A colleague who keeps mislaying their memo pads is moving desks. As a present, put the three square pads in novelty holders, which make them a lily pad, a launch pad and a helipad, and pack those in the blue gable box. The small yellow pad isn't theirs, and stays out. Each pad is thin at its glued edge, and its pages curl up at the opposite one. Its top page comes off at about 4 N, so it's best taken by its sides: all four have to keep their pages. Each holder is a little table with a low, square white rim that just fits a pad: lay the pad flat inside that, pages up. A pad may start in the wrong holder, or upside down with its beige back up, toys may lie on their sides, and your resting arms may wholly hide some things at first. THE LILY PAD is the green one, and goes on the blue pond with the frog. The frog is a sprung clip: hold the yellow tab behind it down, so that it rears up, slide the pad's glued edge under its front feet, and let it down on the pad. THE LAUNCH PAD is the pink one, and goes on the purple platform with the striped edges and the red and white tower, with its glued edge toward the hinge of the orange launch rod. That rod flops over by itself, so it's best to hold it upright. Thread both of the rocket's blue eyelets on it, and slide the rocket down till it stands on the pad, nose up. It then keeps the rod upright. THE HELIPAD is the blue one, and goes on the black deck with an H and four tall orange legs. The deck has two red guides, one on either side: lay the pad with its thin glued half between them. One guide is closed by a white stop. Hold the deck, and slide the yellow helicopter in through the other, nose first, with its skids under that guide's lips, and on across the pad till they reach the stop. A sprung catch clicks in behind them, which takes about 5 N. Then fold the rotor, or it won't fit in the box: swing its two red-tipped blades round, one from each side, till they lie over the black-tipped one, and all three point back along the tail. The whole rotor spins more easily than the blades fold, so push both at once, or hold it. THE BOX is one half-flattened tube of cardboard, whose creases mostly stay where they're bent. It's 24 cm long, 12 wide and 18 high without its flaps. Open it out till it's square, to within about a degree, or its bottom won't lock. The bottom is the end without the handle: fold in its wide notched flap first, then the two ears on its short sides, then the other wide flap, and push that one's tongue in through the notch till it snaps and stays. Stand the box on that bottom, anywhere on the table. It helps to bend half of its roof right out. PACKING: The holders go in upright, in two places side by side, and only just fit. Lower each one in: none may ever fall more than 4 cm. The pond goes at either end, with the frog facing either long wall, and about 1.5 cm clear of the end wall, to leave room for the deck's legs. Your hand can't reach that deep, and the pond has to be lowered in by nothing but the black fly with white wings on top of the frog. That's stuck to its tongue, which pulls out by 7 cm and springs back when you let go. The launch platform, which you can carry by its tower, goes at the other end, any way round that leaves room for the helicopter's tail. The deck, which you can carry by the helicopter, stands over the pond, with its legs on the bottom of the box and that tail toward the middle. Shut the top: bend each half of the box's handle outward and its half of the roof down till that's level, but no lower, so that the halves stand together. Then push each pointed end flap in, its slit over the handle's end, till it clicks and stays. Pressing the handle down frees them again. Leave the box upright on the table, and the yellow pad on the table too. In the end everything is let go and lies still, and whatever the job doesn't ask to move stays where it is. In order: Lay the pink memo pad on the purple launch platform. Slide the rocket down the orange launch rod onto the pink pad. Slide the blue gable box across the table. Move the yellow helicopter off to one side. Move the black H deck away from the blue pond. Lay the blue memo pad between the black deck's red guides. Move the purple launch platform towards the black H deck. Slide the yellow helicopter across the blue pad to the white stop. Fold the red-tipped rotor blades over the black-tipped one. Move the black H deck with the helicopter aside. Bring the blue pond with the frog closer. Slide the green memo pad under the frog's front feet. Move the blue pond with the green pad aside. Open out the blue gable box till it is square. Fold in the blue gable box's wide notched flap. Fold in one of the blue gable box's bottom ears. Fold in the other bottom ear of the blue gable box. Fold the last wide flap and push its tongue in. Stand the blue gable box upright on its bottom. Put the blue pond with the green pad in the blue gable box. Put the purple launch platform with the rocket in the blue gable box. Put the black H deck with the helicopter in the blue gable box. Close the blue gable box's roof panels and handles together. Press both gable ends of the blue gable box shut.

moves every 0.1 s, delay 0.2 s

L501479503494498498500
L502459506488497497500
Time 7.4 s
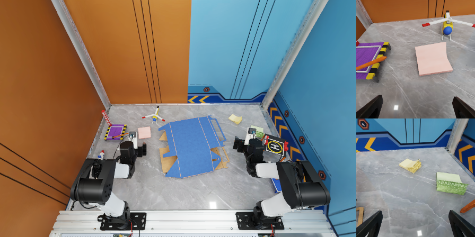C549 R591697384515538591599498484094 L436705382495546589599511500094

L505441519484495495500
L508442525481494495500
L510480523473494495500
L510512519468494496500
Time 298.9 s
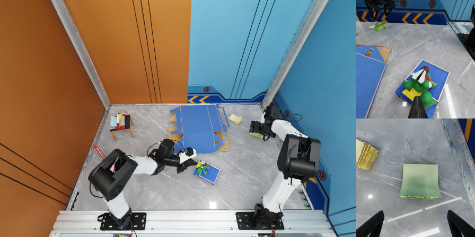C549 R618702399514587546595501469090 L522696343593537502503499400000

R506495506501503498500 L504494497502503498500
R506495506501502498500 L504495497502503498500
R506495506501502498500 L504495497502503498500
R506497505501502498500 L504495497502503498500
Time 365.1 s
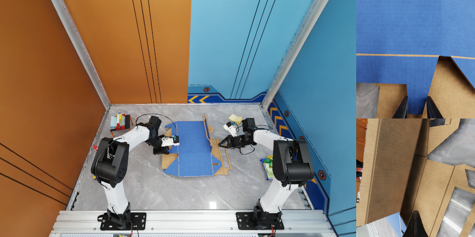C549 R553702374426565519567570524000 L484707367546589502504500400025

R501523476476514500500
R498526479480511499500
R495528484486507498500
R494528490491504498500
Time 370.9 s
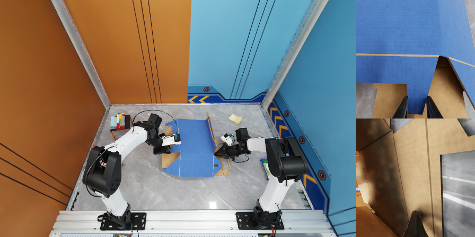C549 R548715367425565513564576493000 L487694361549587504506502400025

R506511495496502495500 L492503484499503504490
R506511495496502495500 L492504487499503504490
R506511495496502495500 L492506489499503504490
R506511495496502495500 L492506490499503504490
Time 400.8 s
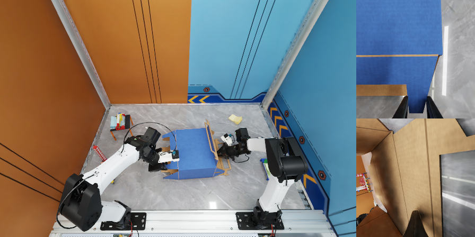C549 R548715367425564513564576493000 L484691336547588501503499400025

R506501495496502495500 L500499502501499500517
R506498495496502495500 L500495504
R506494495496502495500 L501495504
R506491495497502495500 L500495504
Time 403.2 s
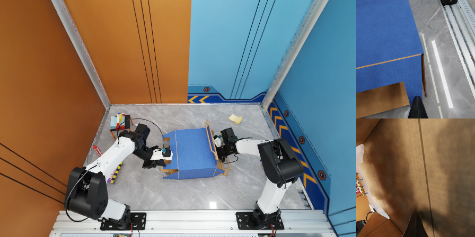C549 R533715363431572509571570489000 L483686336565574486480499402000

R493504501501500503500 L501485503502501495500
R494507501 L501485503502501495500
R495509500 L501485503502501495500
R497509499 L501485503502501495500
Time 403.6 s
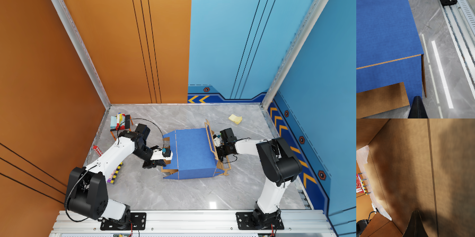C549 R532715364428569510568573490000 L483686336566574486480499402000

R499509498 L501485503502501495500
R499509497 L502487503502501495500
R500509497 L502491501501501496500
R500509496 L501495500
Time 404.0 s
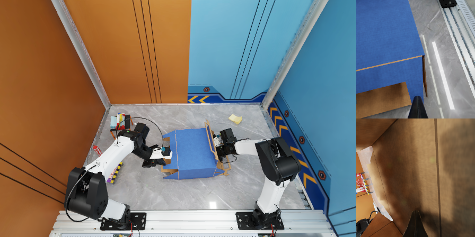C549 R531715365426567511566574492000 L483684337567573486480500402000

R500509496498500498500 L500497500
R500509496498500498500 L500498500
R500509496498500498500 L500498501
R500509496498500498500 L500498501
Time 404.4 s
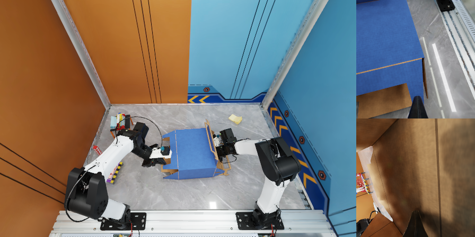C549 R531715365426567511566574492000 L483683336568572486479501402000

R500509496498500498500
R500509496498500498500 L500498501
R500509496498500498500 L500498501
R500509496498500498500
R500509496498500498500
R500509496498500498500
R500509496498500498500
R500509496498500498500 L500509500
R501509496498501498500 L500517500
R501509496497501497500 L502526501
R501509496497500497500 L503532500
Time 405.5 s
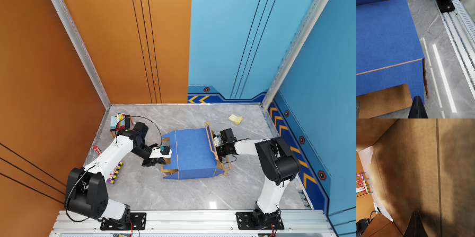C549 R531715365426566511566575492000 L483682337569571487479502402000

R501509496497501497500 L507532501
R501509496497501497500 L511530502
R501509496497501497500 L515528503
R501509496497501497500 L518528503
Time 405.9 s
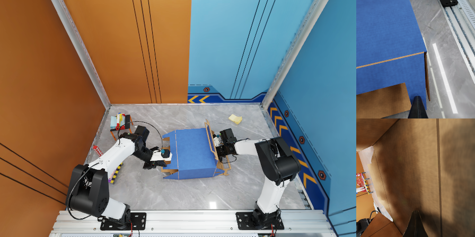C549 R531715365426566511566575492000 L483690337569571486479501402000

R501509496497501497500 L521526503
R501509496497501497500 L523524503
R501509496497501497500 L525520503
R501509496497501497500 L526517504
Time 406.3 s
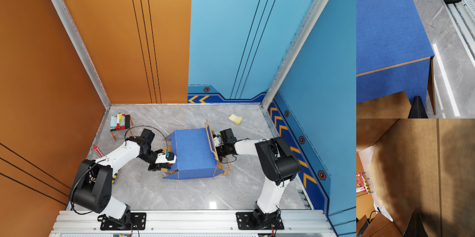C549 R531715365426566511566575492000 L489696337569570485478501402000

R501509496497501497500 L513514503500497501500
R501509496497501497500 L499511502500497501500
R501509496497501497500 L481505497500496502500
R501509496497501497500 L470498492500496502500
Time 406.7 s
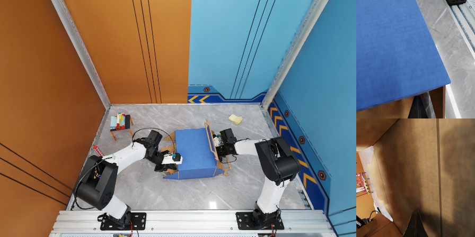C549 R531715365426566511566575492000 L495699337570570485478501402000

R501509496497501497500 L470487480501493502500
R501509496497501497500 L476477467501490501500
R501509496497501497500 L492484456500487501500
R501509496497501497500 L503495454497482502500
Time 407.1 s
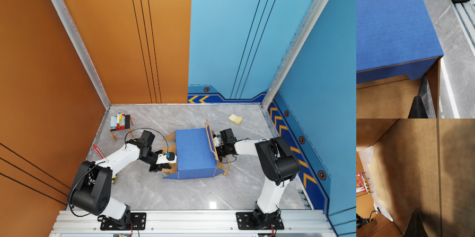C549 R531715365426566511566575492000 L488696337571570491485503401000

R501509496497501497500 L506507466495484503500
R501509496497501497500 L506516483495484503500
R501509496497501497500 L507521497497484503500
R501509496497501497500 L507528502499487503500
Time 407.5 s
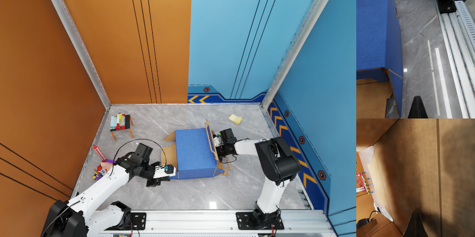C549 R531715365426566511566575492000 L488691320572569497493502400000

R501509496497501497500 L508527506502490502500
R501509496497501497500 L508524512504492500500
R501509496497501497500 L509524513504494500500
R501509496497501497500 L503520518505495500500
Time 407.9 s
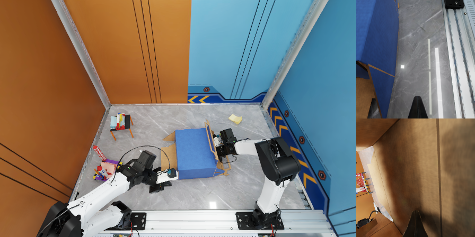C549 R531715365426566511566575492000 L490699317570571499501497400000

R501509496497501497500 L498515524505496500500
R501509496497501497500 L492508529506497499500
R501509496497501497500 L488504530506498499500
R501509496497501497500 L494498531506501498500
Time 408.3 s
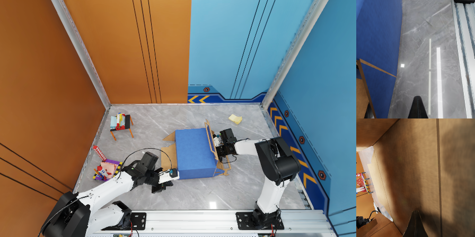C549 R531715365426566511566575492000 L490705321569572501505496400000

R501509496497501497500 L500494532507503498500
R501509496497501497500 L505496531506503499500
R501509496497501497500 L506498529505503499500
R501509496497501497500 L510498528504502499500
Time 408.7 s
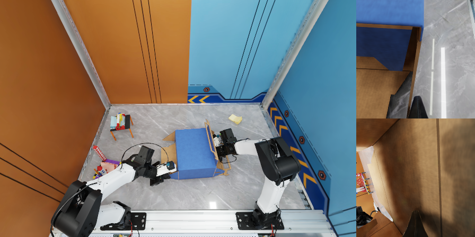C549 R531715365426566511566575492000 L487706330569572503508497400000

R501509496497501497500 L513498528504501499500
R501509496497501497500 L518497526505500499500
R501509496497501497500 L520497523506500499500
R501509496497501497500 L518497520506499499500
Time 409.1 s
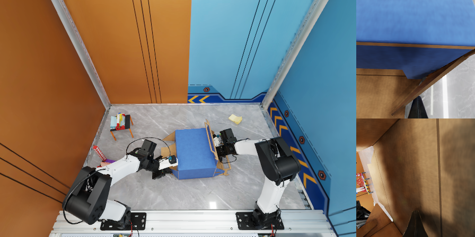C549 R531715365426566511566575492000 L490706337569572501506496400000

R501509496497501497500 L513497516506499499500
R501509496497501497500 L509496513506499499500
R501509496497501497500 L502496512506499499500
R501509496497501497500 L498496511506499499500
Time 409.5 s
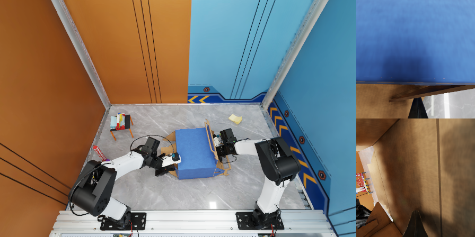C549 R531715365426566511566575492000 L493706340570572500505496400000

R501509496497501497500 L495496511506499499500
R501509496497501497500 L494496509505499499500
R501509496497501497500 L493497507505500499500
R501509496497501497500 L493497504504500500500
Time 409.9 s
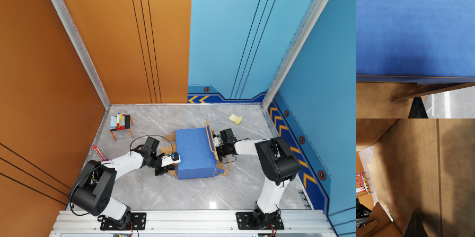C549 R531715365426566511566575492000 L492706341570572502506497400000

R501509496497501497500 L492497502504501500500
R501509496497501497500 L494497501503501500500
R501509496497501497500 L496497501503501499500
R501509496497501497500 L499497501503500499500
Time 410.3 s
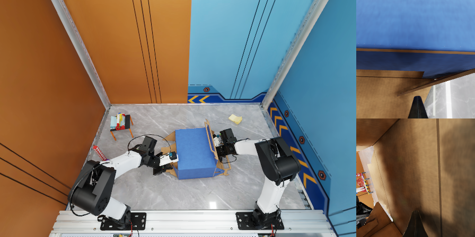C549 R531715365426566511566575492000 L489706342570572503506498400000

R501509496497501497500 L500496501503500499500
R501509496497501497500 L500497501503500500500
R501509496497501497500 L500497501503500500500
R501509496497501497500 L500498501503500500500
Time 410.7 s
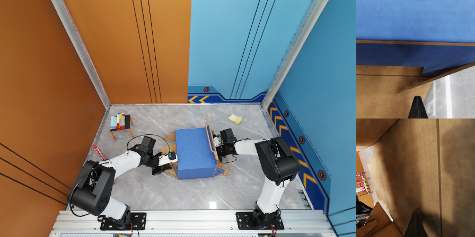C549 R531715365426566511566575492000 L489706342570572502506498400000

R501509496497501497500 L501497502503500500500
R501509496497501497500 L501497502503500500500
R501509496497501497500 L501497502503500500500
R501509496497501497500 L500497502504500500500
R501509496497501497500 L501497502504500500500
R501509496497501497500 L500498502503500500500
R501509496497501497500
R501509496497501497500
R501509496497501497500 L491492510503500499500
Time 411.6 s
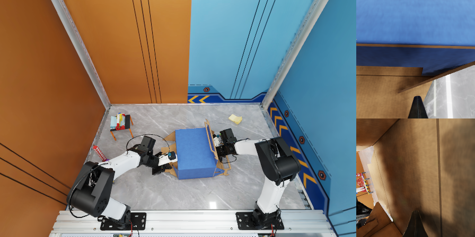C549 R531715365426566511566575492000 L489705342570571503506499400000

R501509496497501497500 L482485519
R501509496497501497500 L479475530502500498500
R501509496497501497500 L483471533501502498500
R501509496497501497500 L489478531498503498500
R501509496497501497500 L492486528496503498500
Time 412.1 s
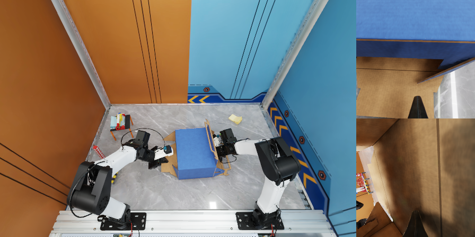C549 R531715365426566511566575492000 L484699350571570508508503400000

R501509496497501497500 L495495516495503498500
R501509496497501497500 L498501519496502498500
R501509496497501497500 L501504525496502497500
R501509496497501497500 L502504524497502497500
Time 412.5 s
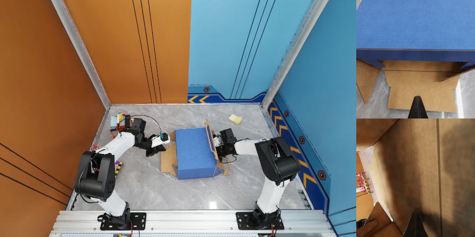C549 R531715365426566511566575492000 L481693361573568508507504400000

R501509496497501497500 L502504530498501497500
R501509496497501497500 L503503531498501497500
R501509496497501497500 L503502527498501497500
R501509496497501497500 L502504530498500497500
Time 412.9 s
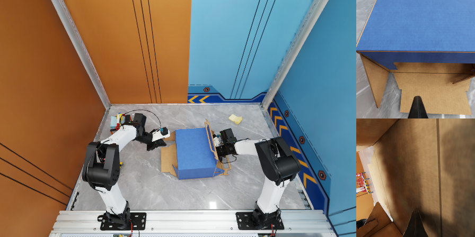C549 R531715365426566511566575492000 L481693371574567506506502400000

R501509496497501497500 L502504531498500497500
R501509496497501497500 L502504526498500497500
R501509496497501497500 L502505529498500497500
R501509496497501497500 L502506531497500497500
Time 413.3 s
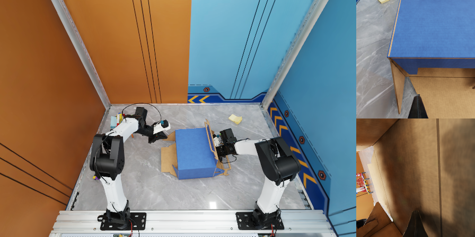C549 R531715365426566511566575492000 L482692382576565507506504400000

R501509496497501497500 L502506527497500497500
R501509496497501497500 L502509528496500497500
R501509496497501497500 L503511529496501497500
R501509496497501497500 L505517525497501497500
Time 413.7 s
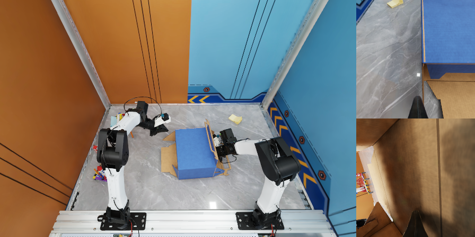C549 R531715365426566511566575492000 L483691393578563508506505400000

R501509496497501497500 L505526513496500498500
R501509496497501497500 L506531500495500499500
R501509496497501497500 L507532499496500499500
R501509496497501497500 L508536498496500499500
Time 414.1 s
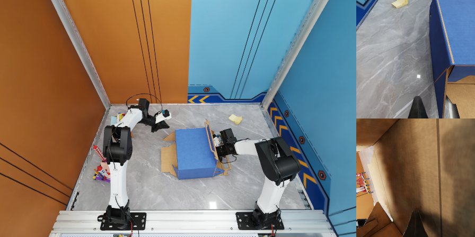C549 R531715365426566511566575492000 L484694400579561507506505400000

R501509496497501497500 L507538497496499499500
R501509496497501497500 L504532489496500500500
R501509496497501497500 L500524481496500500500
R501509496497501497500 L497516476
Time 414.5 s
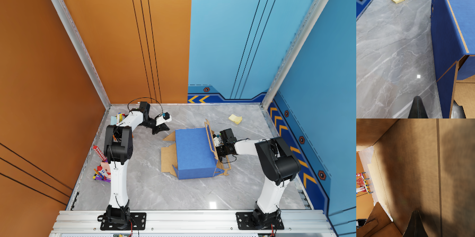C549 R531715365426566511566575492000 L484701400579561507506504400000

R501509496497501497500 L495506474
R501509496497501497500 L497494475503500499500
R501509496497501497500 L501488477505500499500
R501509496497501497500 L506490477505500499500
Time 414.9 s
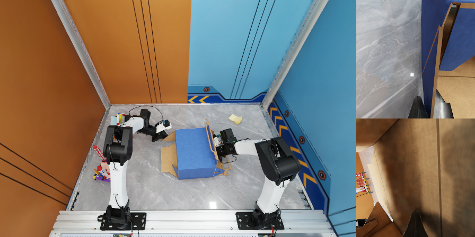C549 R531715365426566511566575492000 L484709392578562502506496400000

R501509496497501497500 L509495476503500499500
R501509496497501497500 L514498477
R501509496497501497500 L519499478
R501509496497501497500 L524498482
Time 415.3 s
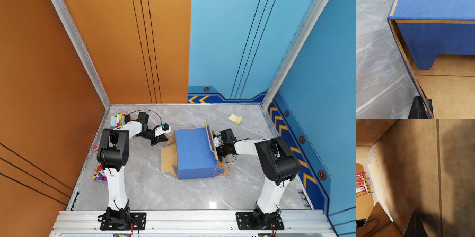C549 R531715365426566511566575492000 L484706384579561505506501400000

R501509496497501497500 L526498486
R501509496497501497500 L518499492
R501509496497501497500 L511499496
R501509496497501497500 L496499497
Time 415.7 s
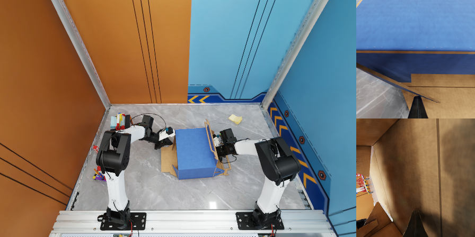C549 R531715365426566511566575492000 L490706379579561504505501400000

R501509496497501497500 L487499497
R501509496497501497500 L482499496
R501509496497501497500 L485500495
R501509496497501497500 L486500493
